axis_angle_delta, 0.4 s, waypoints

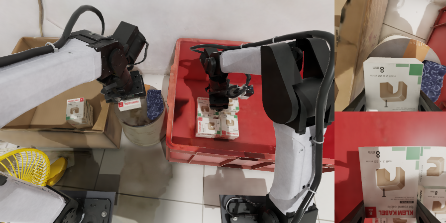R 392 -192 97, 1 -27 -96, -100 5 -3, 65. L 327 134 247, 23 3 -97, 25 -97 3, 65. Camera 46 6 730, 43 1 -90, 3 -100 0

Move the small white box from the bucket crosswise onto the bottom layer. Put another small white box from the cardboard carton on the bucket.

right position: 0.7 -0.6 -0.4; rotation: -0.40 -0.67 -0.62 1.5; gripper: 5.4
left position: -0.1 0.2 -0.8; rotation: 0.95 -0.05 0.30 1.7; gripper: 5.4
